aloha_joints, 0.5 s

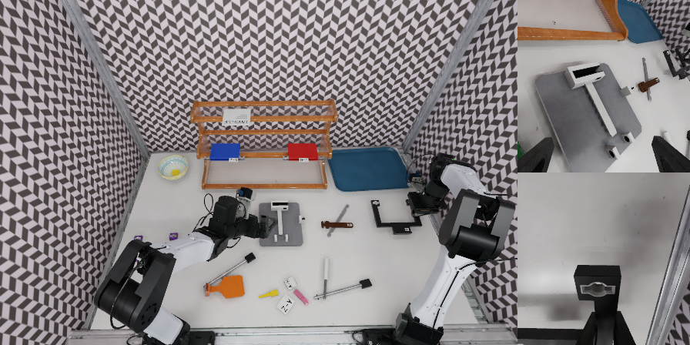R joints -23 121 96 -63 1 -23, 377 -471 47, 2 -3 -100, -1 -100 3, 16. L joints -27 90 39 17 22 -21, 338 65 93, 51 -68 -53, -46 -73 50, 93. Camera -104 64 875, 64 1 -77, -1 -100 -2
[-0.467, 1.569, 0.678, 0.288, 0.382, -0.362, 1.00, -0.408, 2.110, 1.676, -1.096, 0.015, -0.398, 0.17]

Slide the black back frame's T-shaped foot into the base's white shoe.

[-0.467, 1.569, 0.678, 0.288, 0.382, -0.362, 1.00, -0.348, 1.700, 1.231, -0.569, -0.134, -0.320, 0.00]
